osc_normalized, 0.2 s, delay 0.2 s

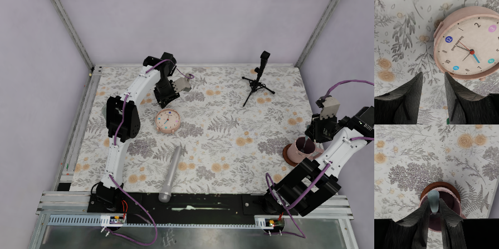R 237 -442 181, 70 22 -68, 26 -96 -3, 11. L 431 134 88, 6 -16 -99, -94 -33 -1, 28. Camera -183 -4 945, 51 3 -86, 2 -100 -2

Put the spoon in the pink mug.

[0.000, -0.002, -0.046, -0.003, -0.005, 0.000, 1.00, 0.000, 0.000, 0.000, 0.000, 0.000, 0.000, 0.36]
